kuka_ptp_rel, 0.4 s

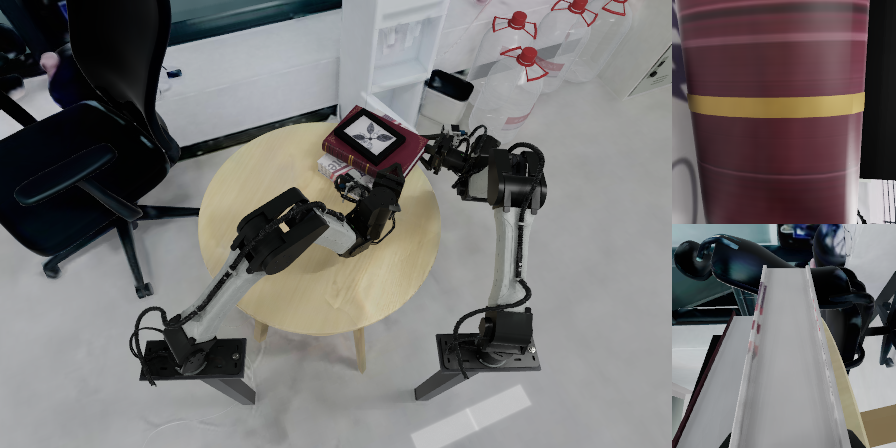R joints -7 154 85 67 -66 89, 557 -222 24, 51 86 -2, -3 -1 -100, 40. L joints -55 139 79 50 -30 -95, 416 -140 67, 90 -41 -16, 14 -8 99, 63. Camera -181 39 899, 49 -3 -87, -3 -100 2

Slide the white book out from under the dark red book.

R: GRIP(0.0)
L: PTP_REL {A1 0.15, A2 3.02, A3 0.14, A4 6.78, A5 0.11, A6 2.01}
L: GRIP(48.1)
